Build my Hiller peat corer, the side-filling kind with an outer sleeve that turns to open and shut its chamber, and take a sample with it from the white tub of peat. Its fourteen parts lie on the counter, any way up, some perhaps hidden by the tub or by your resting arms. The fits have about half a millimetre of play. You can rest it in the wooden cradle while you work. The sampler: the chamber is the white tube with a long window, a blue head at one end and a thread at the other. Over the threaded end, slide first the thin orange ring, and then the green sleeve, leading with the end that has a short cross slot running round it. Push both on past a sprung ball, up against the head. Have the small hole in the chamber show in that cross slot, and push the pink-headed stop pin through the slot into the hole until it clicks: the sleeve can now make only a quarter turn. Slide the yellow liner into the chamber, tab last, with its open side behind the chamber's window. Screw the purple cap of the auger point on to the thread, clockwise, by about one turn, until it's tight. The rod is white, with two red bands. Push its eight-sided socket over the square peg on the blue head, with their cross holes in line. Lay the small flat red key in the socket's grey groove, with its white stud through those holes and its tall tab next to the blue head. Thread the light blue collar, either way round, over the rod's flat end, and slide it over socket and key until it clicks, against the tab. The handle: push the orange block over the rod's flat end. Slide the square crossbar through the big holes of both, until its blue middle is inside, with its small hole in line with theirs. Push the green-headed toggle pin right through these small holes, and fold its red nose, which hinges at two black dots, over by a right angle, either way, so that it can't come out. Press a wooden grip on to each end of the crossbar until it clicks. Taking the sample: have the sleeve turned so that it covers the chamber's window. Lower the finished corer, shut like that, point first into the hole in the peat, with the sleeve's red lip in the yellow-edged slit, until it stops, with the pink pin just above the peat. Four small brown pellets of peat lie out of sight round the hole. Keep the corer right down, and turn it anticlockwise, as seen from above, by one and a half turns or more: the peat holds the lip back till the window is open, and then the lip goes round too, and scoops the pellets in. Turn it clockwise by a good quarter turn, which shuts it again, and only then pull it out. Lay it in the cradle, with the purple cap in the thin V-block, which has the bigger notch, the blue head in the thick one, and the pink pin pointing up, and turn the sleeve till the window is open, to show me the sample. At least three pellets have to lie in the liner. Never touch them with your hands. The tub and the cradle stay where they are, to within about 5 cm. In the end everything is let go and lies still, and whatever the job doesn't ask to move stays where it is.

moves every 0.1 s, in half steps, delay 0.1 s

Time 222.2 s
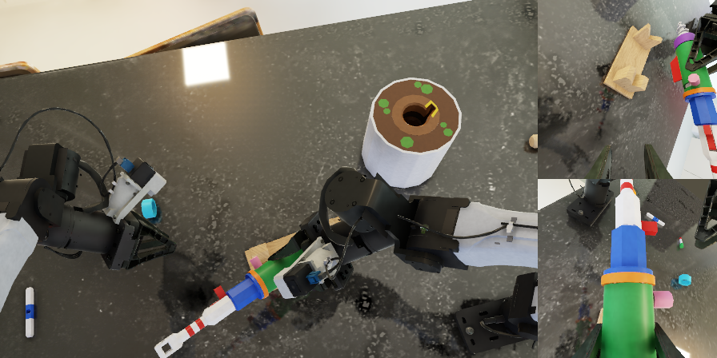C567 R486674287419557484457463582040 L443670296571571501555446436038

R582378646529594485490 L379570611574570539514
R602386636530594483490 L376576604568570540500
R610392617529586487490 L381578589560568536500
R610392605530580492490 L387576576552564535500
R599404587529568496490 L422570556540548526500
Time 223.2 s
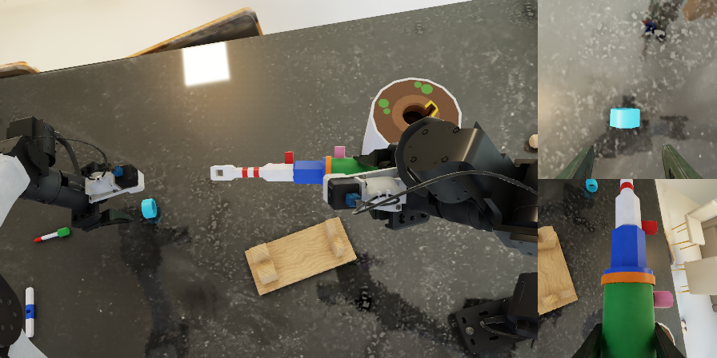C567 R516650314444568547505446584040 L415696322552585506513499401060

R515466529509520504490 L489510502
R515466527509520506490 L489510502
R511472527509518504490 L491510502
R510484520506514501490 L492506500
R508490514504510501490 L494504501
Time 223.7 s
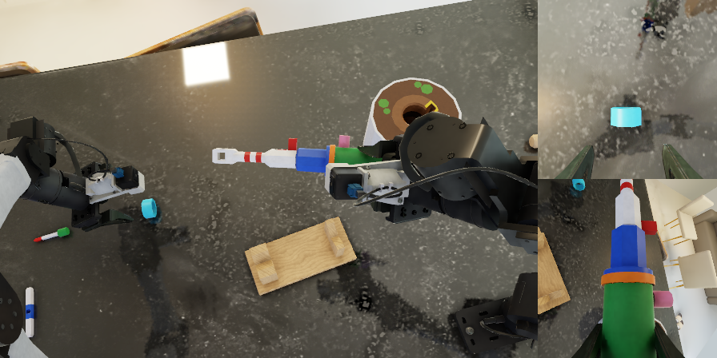C567 R517646317446566552511444582040 L414697322551586506512500401060

R504496509 L496500501
R501502504
hold
R498504498
R498504498
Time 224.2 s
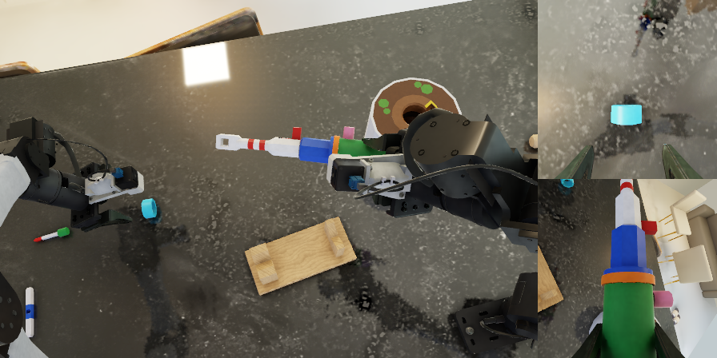C567 R518645318448565556514443581040 L414697322551586506512500401060

R498504498
R498504498
R498504498
R498504498
R498504498
R498504500
R498504498
R498504498
R498504500
R498504500
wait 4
L507512503
L515524505
L524534503498502500500
L529538499
L529526498
L527522495
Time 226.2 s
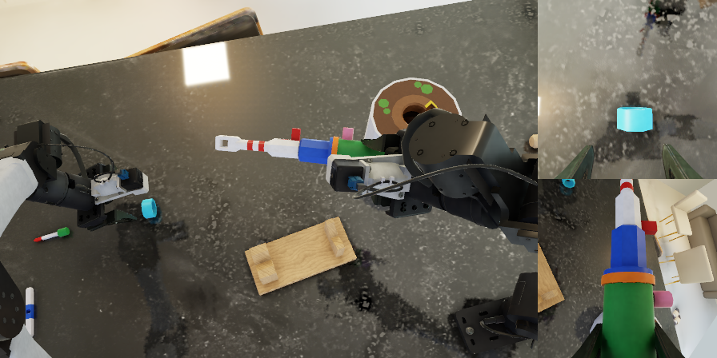C567 R518645318448565555514443581040 L415702324550586508512503401060

L525520497
L525520497
L524516494
L524514494
L521516496
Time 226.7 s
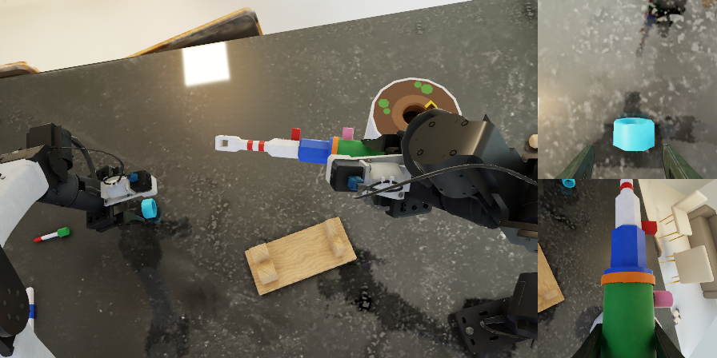C567 R518645318448565555514443581040 L417705324550586508512502401060

L523518496
L525520495
L522514494
L518508493
L515504497
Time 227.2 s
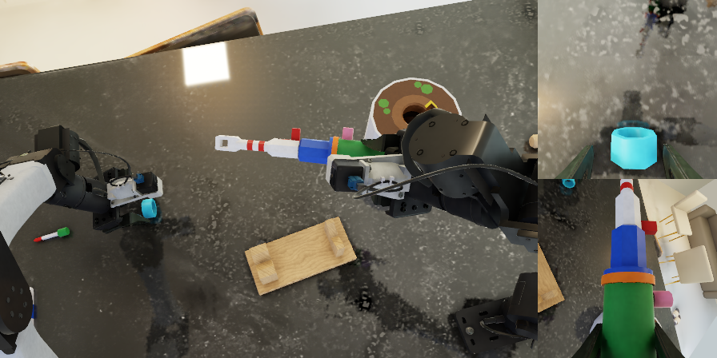C567 R518645318448565555514443581040 L419708324550586508512502401060

L513504496
L513504496
L513504496
L513504496
L509502498
L502502498
hold
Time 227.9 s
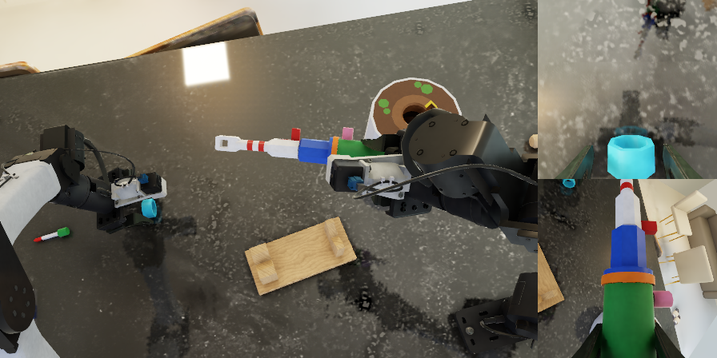C567 R518645318448565555514443581040 L420708324550586507512501401060

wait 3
L502500498
L503500496
L502500498502500500460
L502498500502500500460
L502494502502500500462
L502494502502500500467
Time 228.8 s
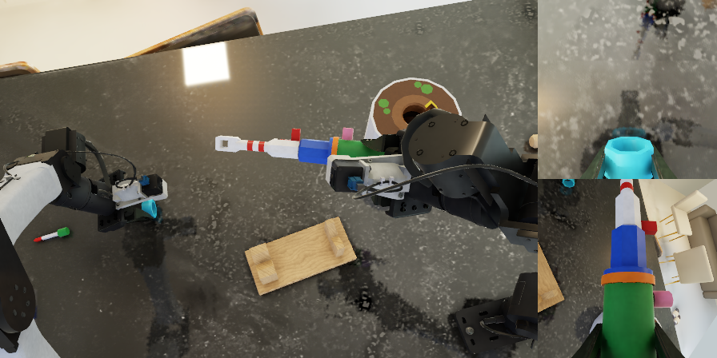C567 R518645318448565555514443581040 L420709323550586506512500401034

L502494502502500500467
L502494502502500500467
L502494502
L502494502
L502494502
L502494502
L502494502
L500494502
L500494502
L498494502
L498494502
L498494502
L498494502
L498496502
